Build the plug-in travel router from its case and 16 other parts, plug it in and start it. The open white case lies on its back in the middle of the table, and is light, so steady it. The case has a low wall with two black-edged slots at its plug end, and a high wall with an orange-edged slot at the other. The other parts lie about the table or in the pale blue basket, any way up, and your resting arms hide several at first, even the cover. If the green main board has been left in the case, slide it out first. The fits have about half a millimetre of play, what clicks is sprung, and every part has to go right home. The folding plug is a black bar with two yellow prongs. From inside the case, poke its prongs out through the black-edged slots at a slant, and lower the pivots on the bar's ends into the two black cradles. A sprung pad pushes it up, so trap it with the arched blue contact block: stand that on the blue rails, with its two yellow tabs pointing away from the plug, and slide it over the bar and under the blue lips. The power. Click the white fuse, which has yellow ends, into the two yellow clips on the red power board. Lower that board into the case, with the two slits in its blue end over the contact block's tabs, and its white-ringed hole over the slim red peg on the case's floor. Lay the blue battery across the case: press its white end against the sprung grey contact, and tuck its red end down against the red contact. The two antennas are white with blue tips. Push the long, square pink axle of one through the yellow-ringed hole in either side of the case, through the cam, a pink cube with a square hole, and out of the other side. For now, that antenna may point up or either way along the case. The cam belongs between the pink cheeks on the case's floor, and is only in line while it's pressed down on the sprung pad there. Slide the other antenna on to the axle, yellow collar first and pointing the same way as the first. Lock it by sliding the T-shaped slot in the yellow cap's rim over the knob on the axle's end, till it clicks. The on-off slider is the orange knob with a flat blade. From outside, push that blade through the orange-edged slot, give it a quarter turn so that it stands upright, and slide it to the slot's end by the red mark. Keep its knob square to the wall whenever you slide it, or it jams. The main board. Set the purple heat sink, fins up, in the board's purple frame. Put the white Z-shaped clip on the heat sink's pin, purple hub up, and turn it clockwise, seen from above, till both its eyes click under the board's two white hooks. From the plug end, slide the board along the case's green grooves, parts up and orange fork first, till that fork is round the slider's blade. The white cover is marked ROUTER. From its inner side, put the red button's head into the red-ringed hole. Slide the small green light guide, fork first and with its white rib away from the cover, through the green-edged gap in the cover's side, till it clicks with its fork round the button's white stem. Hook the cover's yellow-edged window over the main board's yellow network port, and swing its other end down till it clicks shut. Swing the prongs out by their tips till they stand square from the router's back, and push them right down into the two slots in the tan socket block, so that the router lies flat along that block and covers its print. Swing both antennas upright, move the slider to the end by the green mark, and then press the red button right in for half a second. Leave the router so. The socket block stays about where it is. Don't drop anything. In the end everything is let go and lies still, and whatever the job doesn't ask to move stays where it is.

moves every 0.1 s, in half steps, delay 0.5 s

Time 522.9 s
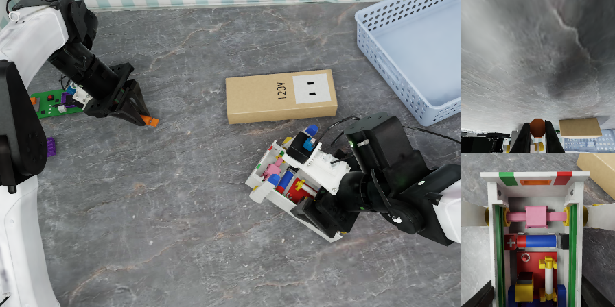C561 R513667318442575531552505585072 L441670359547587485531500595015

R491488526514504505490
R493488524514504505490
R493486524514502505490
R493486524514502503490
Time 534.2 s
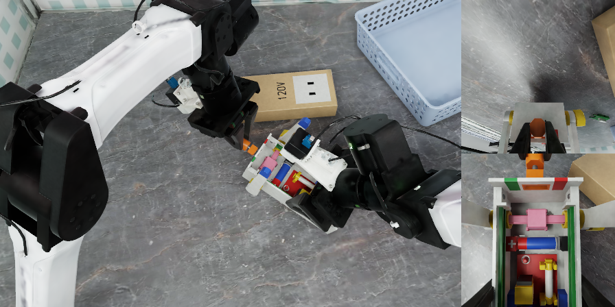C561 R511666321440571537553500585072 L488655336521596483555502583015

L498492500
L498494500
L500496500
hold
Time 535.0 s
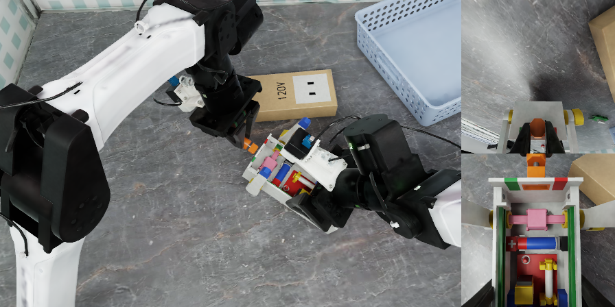C561 R511666321440571537553500585072 L488654336519597485554502584015

hold
L502500498
L504500498
L504502498
L504502498500498502490
L504502498
L504502498
L506504498
L508504496
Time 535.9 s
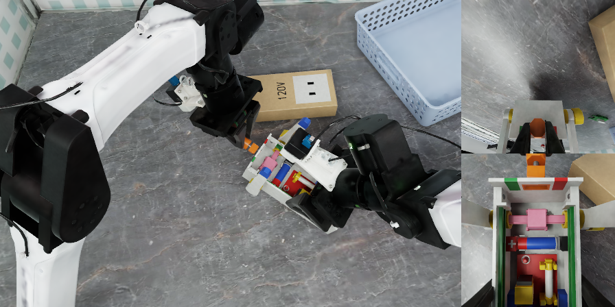C561 R511666321440571537553500585072 L489653336519597485554502584015

L512506493
L516506491
L518508491
L521508489
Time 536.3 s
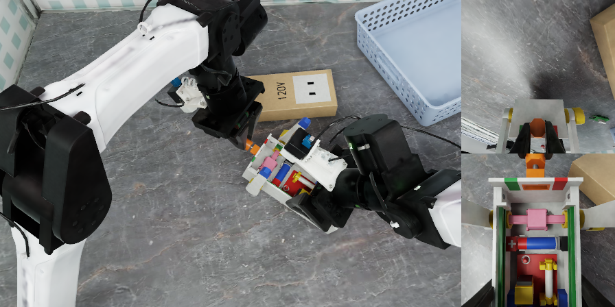C561 R511666321440571537553500585072 L489654336518597485554503584015

L523508487498500494490
L523508487498500492490
L517508489496500492490
L514506491498500494490
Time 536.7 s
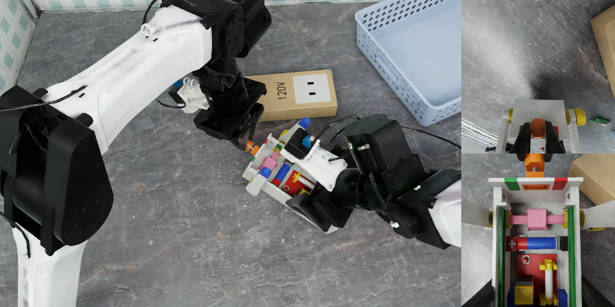C561 R511666321440571537553500585072 L489654335516598486554503584015

L510504495498500494490
L510504495498500494490
L510504495498500494490
L508504496498500494490
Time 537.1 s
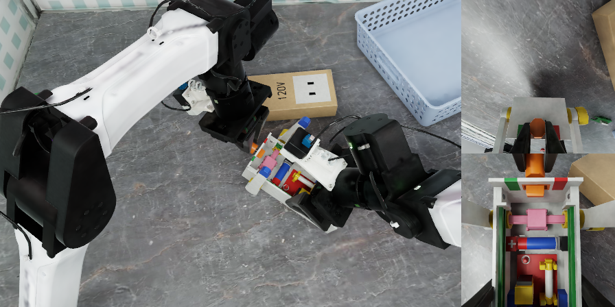C561 R511666322440571537553500585072 L491654334516598487554503584015

L508504496
L508502496
L506498498
R498496502 L506496498
R498496502 L504496498
R498496502 L504496498
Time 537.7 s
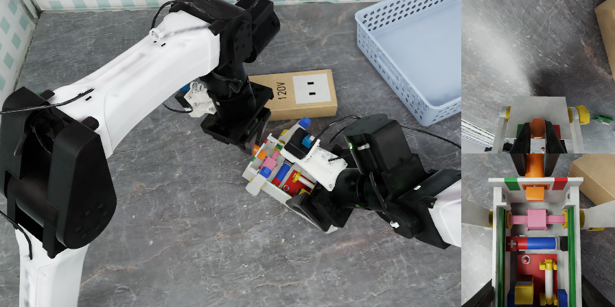C561 R511666321440571537553500585072 L492655334517598486554503584015

R498496502 L504496498
R498496502 L504494498
R498496502 L504496498
R498496502 L502496498
R498496502 L502496498
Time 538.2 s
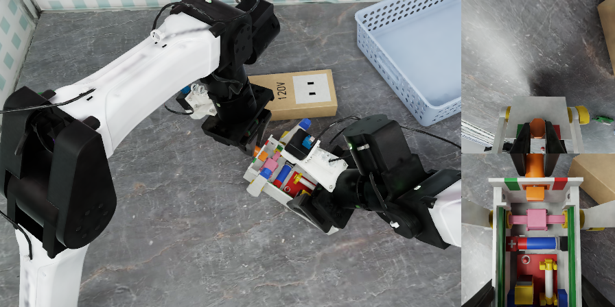C561 R512667321441572537553501585072 L492655334517597486554503584015

R498496502 L504496498502500496490
R496496502 L502494500504502496490
R496496502 L502496500510504491490
R496496502 L504496500513504489490
R496494502 L504496500517506487490
R498496504 L504496502519508487490
R498496504 L506498504521510485490
R498496504 L506498504523512485490
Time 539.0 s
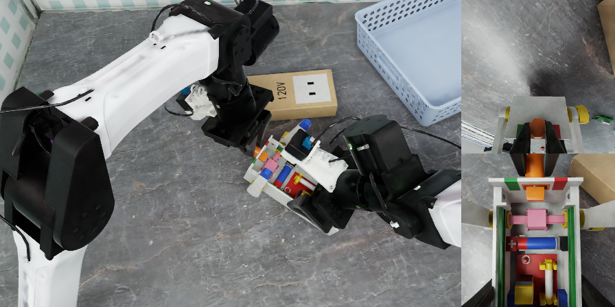C561 R512667321441572537553501585072 L492656334519597487554501584015

R500496504 L504500506523512485490
R500496504 L502500508523512485490
R500496504 L502500508523512487490
L504502508523512487490
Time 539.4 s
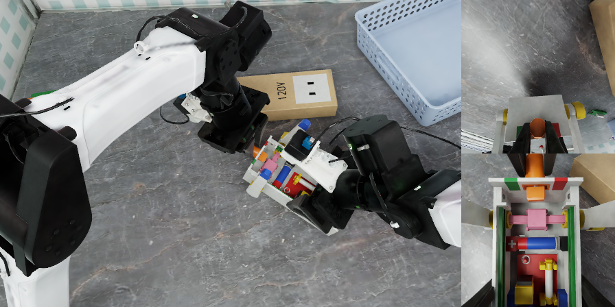C561 R512667321440572536553501585072 L492655333524597495554491584015

L504502508523512487490
L504502508523512487490
L504502508523512487490
L504504508523512487490
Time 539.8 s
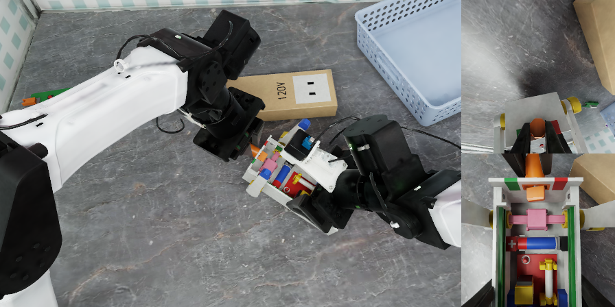C561 R511667321440571536553501585072 L492655333532595505556478580015

L504504508523512487490
L504504508525512487490
L504504508525510487490
L504504508525510487490
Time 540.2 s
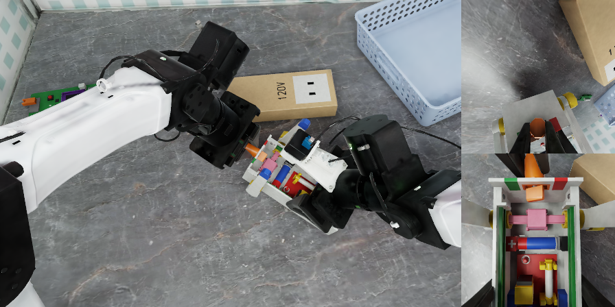C561 R511666321440571537553501585072 L492655333538591513557465575015

L504504508523510489490
L505504510523512489490
L504504508523512489490
L504504508525512489490
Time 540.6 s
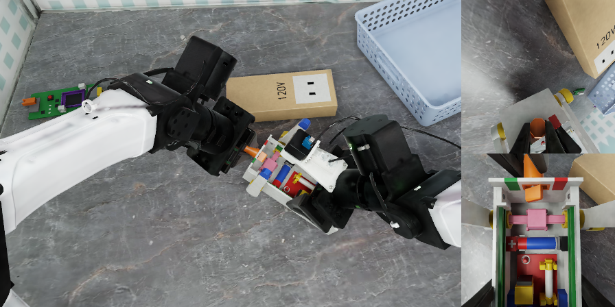C561 R511667321440571537553500585072 L492655333546586522556453568015

L504502508525510489490
L504502508525510489490
L504502508525510489490
L504502508525510489490
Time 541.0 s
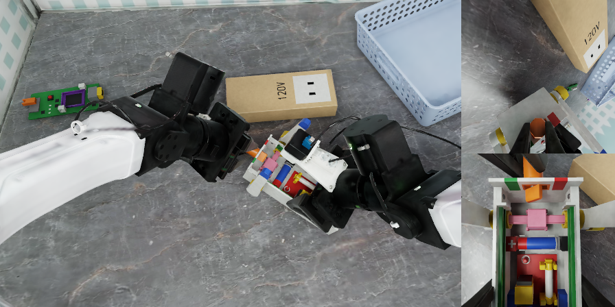C561 R512667321441571537553500585072 L492655333552580529555443561015

L504502508523510489490
R498498500 L505500510524510491490
R496498500 L505500510526510491490
R496498500 L502500508526510491490
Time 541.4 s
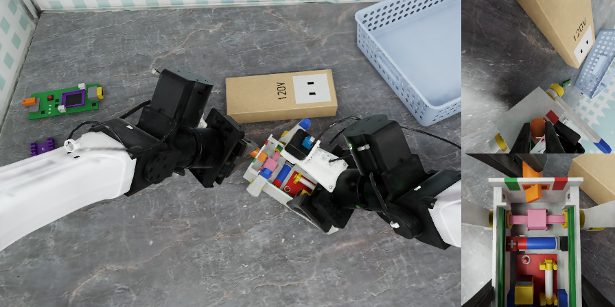C561 R512667321441572537553500585072 L492655333558573535553433552015

R496496500 L502500508526510491490
R496498500 L502500508526508491490
R496498500 L502500508524508491490
R496498500 L502500508524508491490
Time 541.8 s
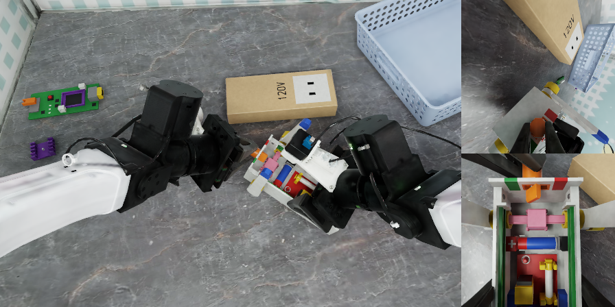C561 R512667321441572537553500585072 L492655333564566539550425544015

R496498500 L502500508524508491490
L504502508524508491490
L504504508524508491490
L506506508522508491490
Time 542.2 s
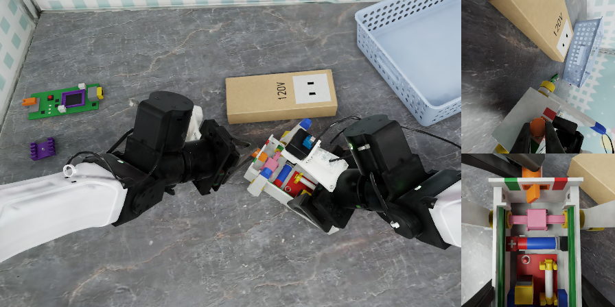C561 R512667321441572537554500584072 L492656333569558543547419535015

L506506508522508491490
L506506506522508493490
L504504506524508493490
L504504506524508493490
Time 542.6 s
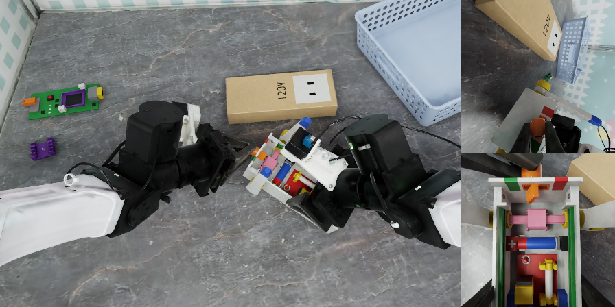C561 R512666322440571538553500585072 L492655333573550546543413526015

L504504506522508491490
L504504506522508493490
L504504504522508493490
L504504504522506493490
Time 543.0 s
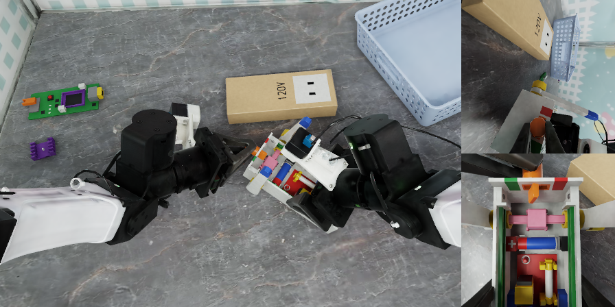C561 R512666322440571538554500584072 L492655333577543548539410518015

L504504504522506493490
L504504504522506493490
L502502504522506493490
L502502502522506493490
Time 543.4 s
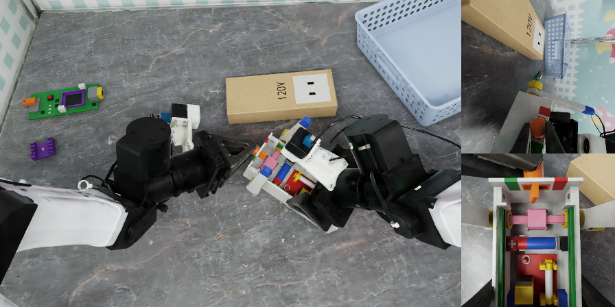C561 R512666322440571538554500584072 L492655334580535549535407510015

L502502502522506493490
L502502502522506493490
L500502502520506493490
L498502502518504495490
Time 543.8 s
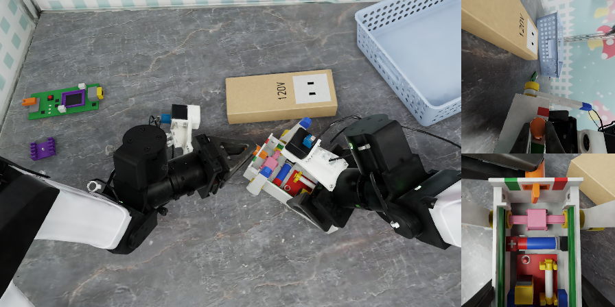C561 R512666321441571537554500584072 L492655334582528549531405503015

L498502502514502497490
L498502504512502499490
L498502504510500499490
L500502504510500501490
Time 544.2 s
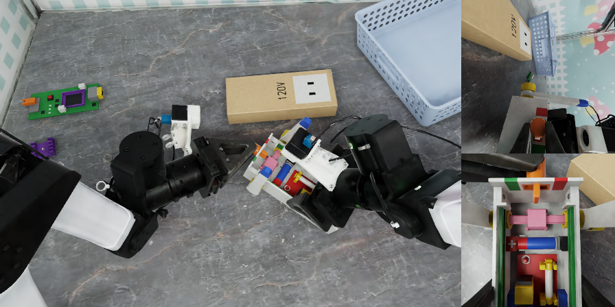C561 R512666321441571537554500584072 L492655334585521549526404496015

L500502504510500501490
L500502504508500502490
L500502504
hold
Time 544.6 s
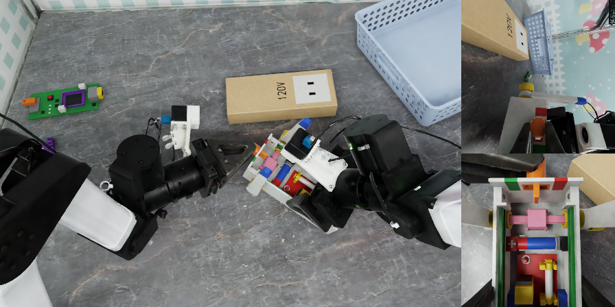C561 R512666321441571537554500584072 L492655334586518548524403493015

hold
hold
hold
hold
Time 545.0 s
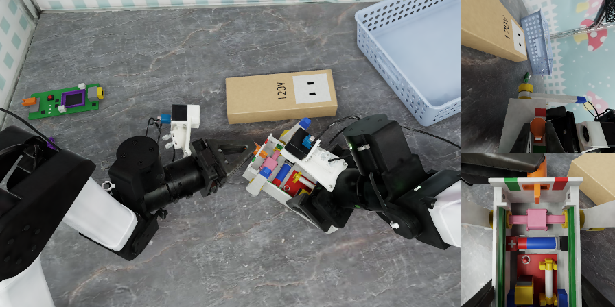C561 R511666321441571537553500584072 L492655334586516548524404489015

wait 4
L500502504
L504502504
L508502504
L508502506
L508502506
L508504504
L508504504
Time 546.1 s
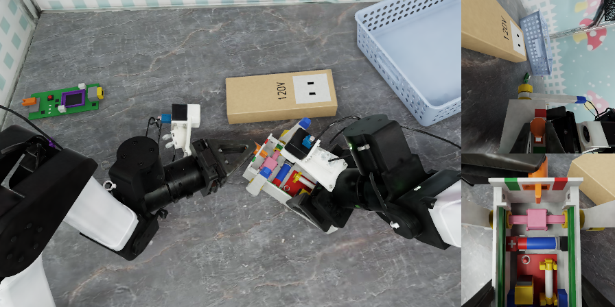C561 R511666321440571537553500585072 L492655334586516548524404487015

L506504502
L506504502
L504504500
L504504500
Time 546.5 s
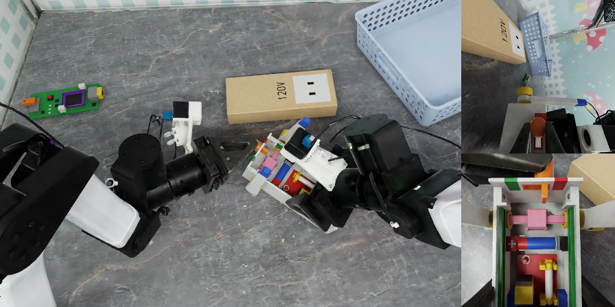C561 R511666321440571537553500585072 L493655335586515548524404487015

L504504500
L504504500
L504504500
L504502500
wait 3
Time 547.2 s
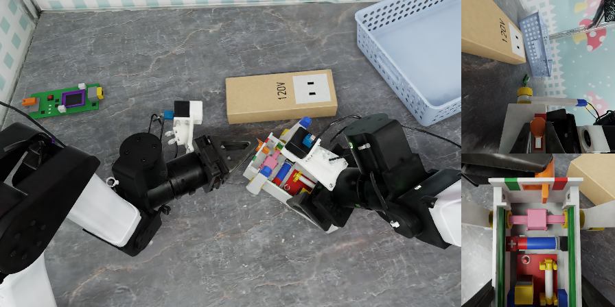C561 R512666322441571538554500584072 L493655335586515548524404487015

hold
R498498498 L502500500500502498520
R498498498 L502500500500502498520
L500498500500500498515
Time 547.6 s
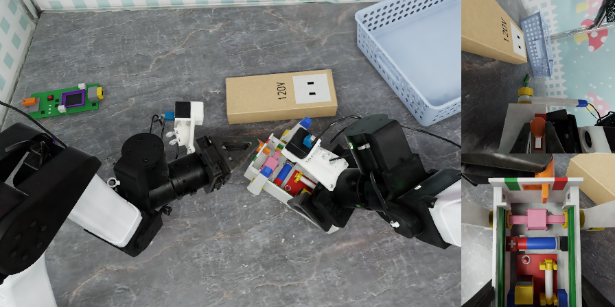C561 R512667322441572538554500584072 L493655335586516549525404488015

R506502504 L494498498
R506502504 L494498498
R506502504 L494498498
R506502504 L492498500
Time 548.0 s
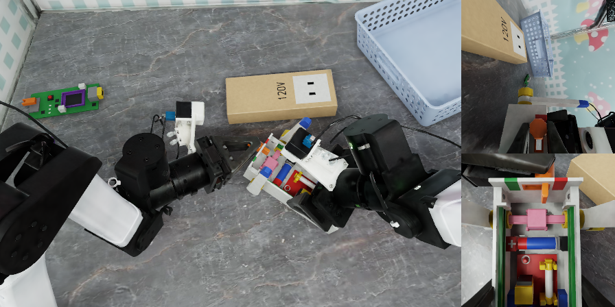C561 R511666321440571537553500585072 L494655335586516548525404488026

R506502504 L490498501
R506502504 L478496495
R506502504 L469496490
R508502504 L473494487
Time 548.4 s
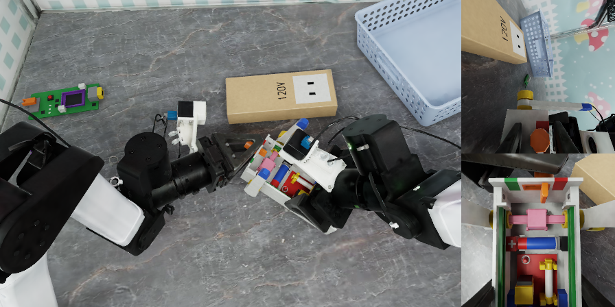C561 R511666321439571536552501585072 L494655336586516548525404488034

R508504504 L476484491
R508504504 L474484493
R508504504 L472484496504496500500
R508504502 L472482498506494502500
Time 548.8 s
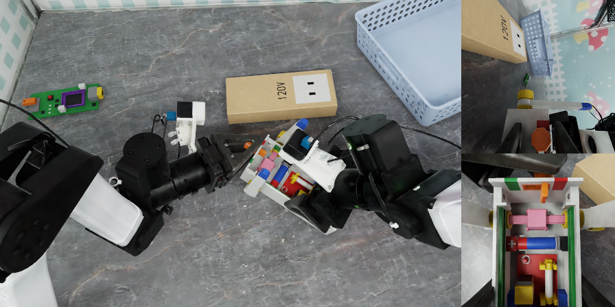C561 R510666321439570536552501586072 L493656335586517548524404489034

R508504502 L472482501506494502500
R508506498 L472478503508494502500
R508508496 L474478505510494499500
R506508496 L480480507510494499500
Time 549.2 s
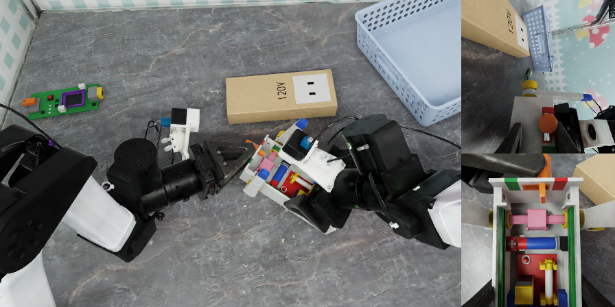C561 R510666321439570536551501586072 L491657332588517545524403490034

R506508494 L484482509510494499500
R504506494 L487478513512494499500
R504506494 L487478515512492499500
R504506494 L487478515512492499500
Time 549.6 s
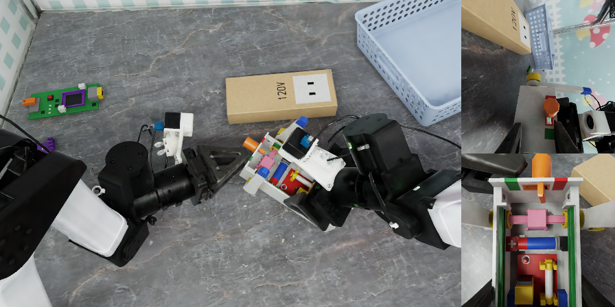C561 R510665322439570538552499585072 L488657330588518545524403492034

R502504496 L487478515512492499500
R502502498 L489478515512492499500
L493480512510494499500
L496488508506496502500
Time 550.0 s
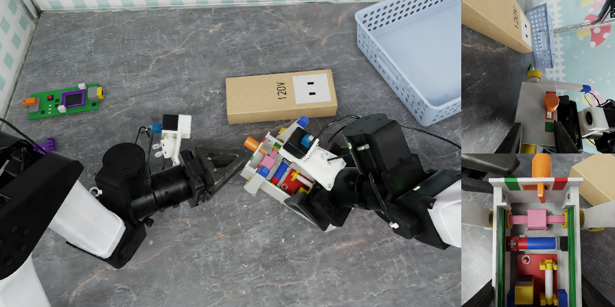C561 R511666322440570538553500585072 L488657329588518544524403493034

L496496504
hold
L498508500
L500508498
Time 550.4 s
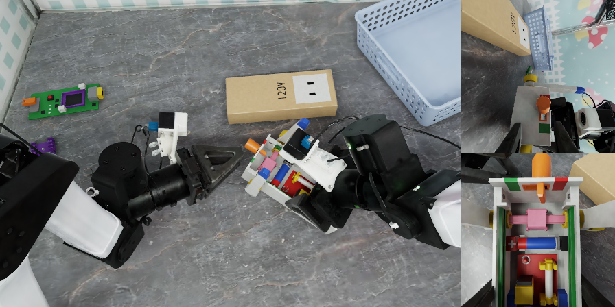C561 R511666321440571537553500585072 L487655330587517546524403490034

L500508498
L500508498
L500506498
hold
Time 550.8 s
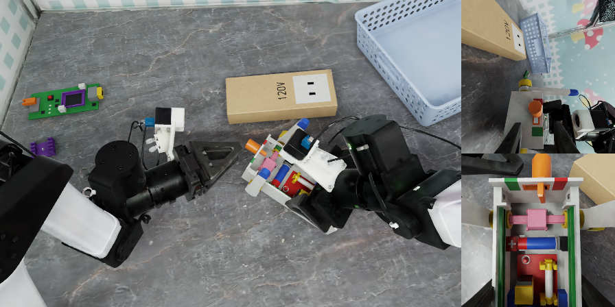C561 R511666321440571537553500585072 L486653331586515548524404487034

hold
hold
hold
L501502512504498504512
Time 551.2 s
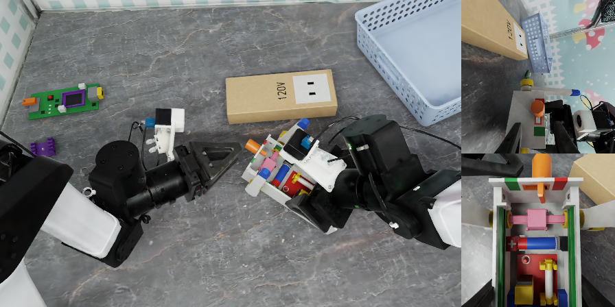C561 R511666321440571537553500585072 L486654331586516548525404488034

L499504526506496508512
L495506554513494519506
L490504583520490529500
L492504573517492525500
